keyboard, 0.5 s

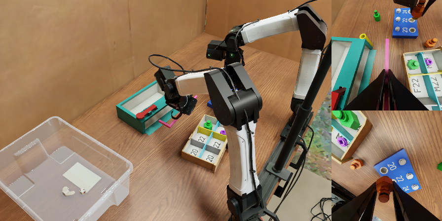R 260 678 888, 5 100 -2, -33 4 94, 30. L 81 670 787, 31 74 59, 82 10 -56, 8. Camera 779, 0 66 75, 100 0 0

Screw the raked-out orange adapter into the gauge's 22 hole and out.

R> d17 f37 s3 q8 j1 x30 L> d7 f44 w28 k4 q3 l3 x8
